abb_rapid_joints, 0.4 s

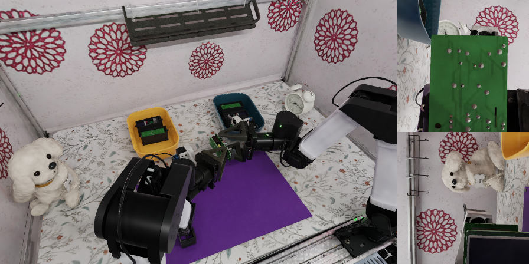R joints 28 111 39 74 -43 91, 341 1 146, 33 94 0, 1 0 -100, 68. L joints -33 104 28 75 28 -91, 308 15 132, 48 -87 -4, 4 -2 100, 35. Camera -80 239 651, 67 -25 -69, -36 -93 0
T_ROB_R: MoveAbsJ [27.8,110.9,39.2,73.6,-43.4,90.8], vmax, fine, tool0;
T_ROB_R: g_MoveTo 67.7;
T_ROB_L: MoveAbsJ [-33.0,103.7,27.7,75.3,28.5,-90.5], vmax, fine, tool0;
T_ROB_L: g_MoveTo 34.7;

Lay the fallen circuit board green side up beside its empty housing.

T_ROB_R: MoveAbsJ [12.9,101.3,45.6,33.8,-66.3,53.3], vmax, fine, tool0;
T_ROB_R: g_MoveTo 68.0;
T_ROB_L: MoveAbsJ [-29.0,70.7,21.8,32.3,25.9,-66.0], vmax, fine, tool0;
T_ROB_L: g_MoveTo 0.0;
